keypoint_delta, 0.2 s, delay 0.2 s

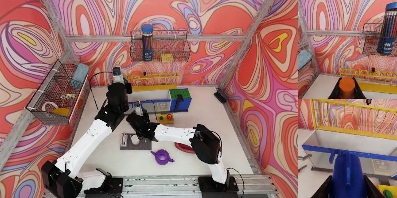R -59 700 490, -12 31 94, 98 -11 16, 46. L -144 454 514, -18 -1 98, 98 0 18, 17. Camera 891, 0 77 64, 100 0 0

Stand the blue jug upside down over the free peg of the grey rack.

R527477504500558466491583458 L500500500483500497517500503
